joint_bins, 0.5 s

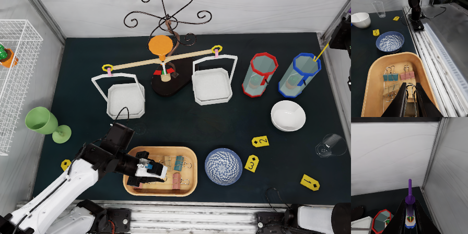R joints -10 86 90 -19 -1 0, 473 -386 396, 95 -15 -26, -16 -99 -1, 14. L joints -26 67 36 -43 51 69, 130 98 116, -19 -77 -61, -97 23 1, 17. Camera 9 0 876, 39 7 -92, 2 -100 -7

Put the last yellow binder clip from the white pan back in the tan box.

128 128 128 128 128 128 0 123 127 106 164 125 110 27
